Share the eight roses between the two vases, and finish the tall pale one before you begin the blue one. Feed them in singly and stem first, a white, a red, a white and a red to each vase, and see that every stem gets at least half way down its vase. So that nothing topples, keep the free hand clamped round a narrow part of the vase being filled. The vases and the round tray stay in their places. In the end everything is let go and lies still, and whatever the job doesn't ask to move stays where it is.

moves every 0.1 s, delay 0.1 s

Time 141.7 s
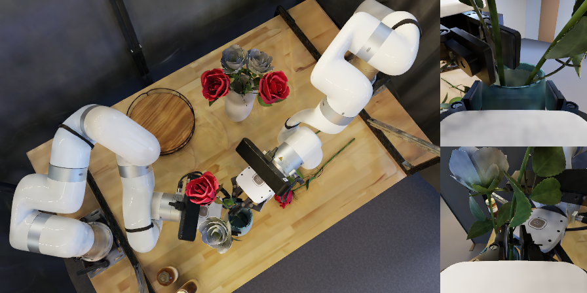C574 R505755278426520436560480423017e596691364 L519768275599503486514500599078e422720330

R501503500
R501504500
R501504500
R501504500
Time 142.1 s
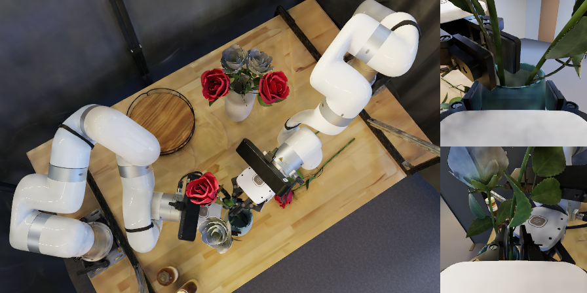C574 R505756278426520436560480423017e595691363 L519768275599503486514500599078e422720330

R501503499
R501504499
R501504500
R501503500
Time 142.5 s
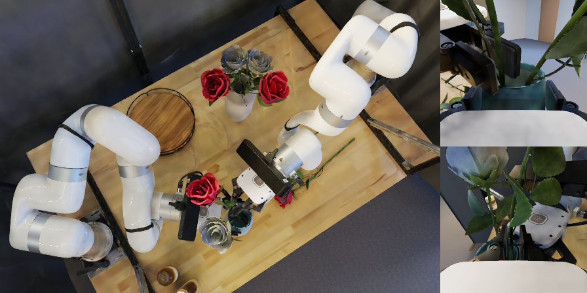C574 R506757278425520436560479423017e595692363 L519768275599503486514500599078e422720330

hold
hold
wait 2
R500500500500500499516
R500500500500500499516
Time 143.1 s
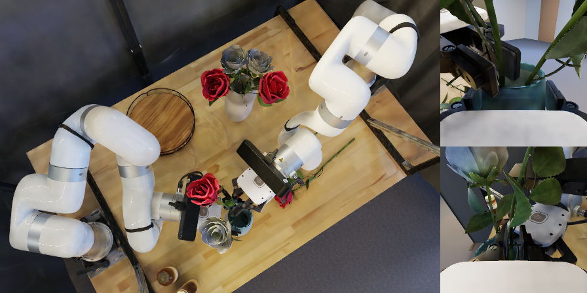C574 R506758278426520436560479423018e595692362 L519768275599503486514500599078e422720330

R500499500499500500514
R500500500500500500505
hold
hold
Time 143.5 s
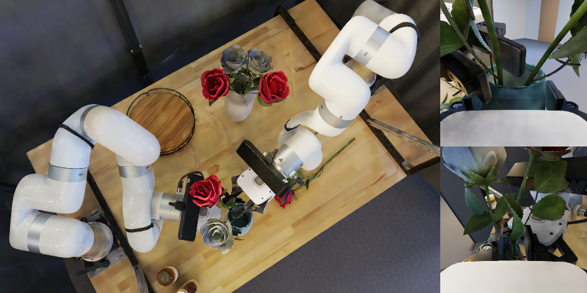C574 R506757278426520436560479423032e595692363 L519768275599503486514500599078e422720330

hold
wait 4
R502498502e502496503
R509493508502500497500e509485510
R519488516505501494500e520472521
